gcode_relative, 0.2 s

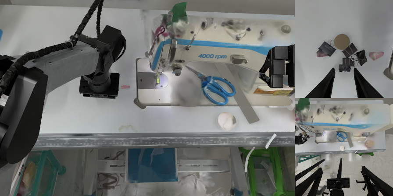R 277 -300 320, 46 -1 -89, -1 -100 0, 93. L 417 59 16, 19 -1 -98, -7 -100 -1, 45. Camera 5 2 691, 51 -10 -86, -4 -100 9

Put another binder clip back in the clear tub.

T2 G91 G1 X0.3 Y-1.2 Z1.5 A0.0 B0.4 C0.0 S15.2
